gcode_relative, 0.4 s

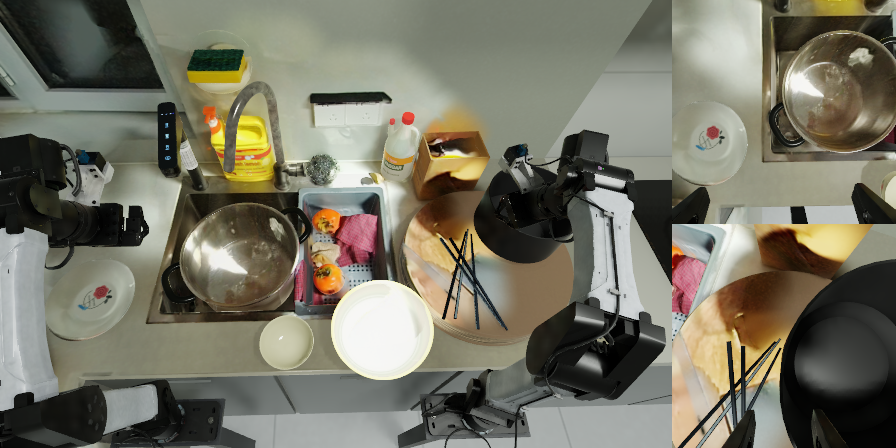R 350 -384 423, 45 14 -88, 31 -95 0, 38. L 272 357 490, 44 0 -90, 1 -100 0, 95. Camera -89 -13 1059, 54 -2 -84, -2 -100 1

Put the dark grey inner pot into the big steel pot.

T1 G91 G1 X14.0 Y5.7 Z-26.2 A0.0 B0.0 C0.0 S37.6
